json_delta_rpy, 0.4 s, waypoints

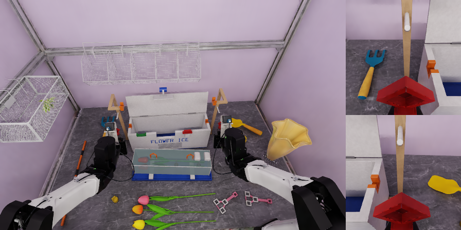R 413 -225 159, 93 0 -37, 1 -100 3, 15. L 401 236 161, 93 4 -37, 3 -100 -2, 15. Camera -62 11 809, 67 -3 -74, -5 -100 -1

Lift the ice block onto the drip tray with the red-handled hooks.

{"right": {"position": {"x": 24.4, "y": 3.9, "z": 18.4}, "rotation": {"roll": 1.5, "pitch": -3.5, "yaw": 0.6}, "grip": 0.00}, "left": {"position": {"x": 26.9, "y": -3.8, "z": 15.2}, "rotation": {"roll": -1.3, "pitch": -3.3, "yaw": -0.5}, "grip": 0.00}}
